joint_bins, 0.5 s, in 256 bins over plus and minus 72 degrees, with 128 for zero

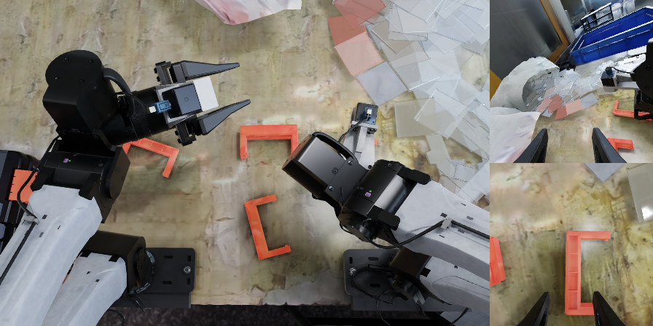R joints 52 60 25 -42 25 61, 162 -128 40, 45 -10 -89, -21 -98 0, 45. L joints -8 52 22 15 61 39, 229 42 224, 36 -93 -13, -86 -27 -44, 45. Camera -1 -2 708, 25 6 -97, 1 -100 -6

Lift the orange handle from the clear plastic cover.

129 128 128 128 129 129 124 128 129 128 128 128 128 124
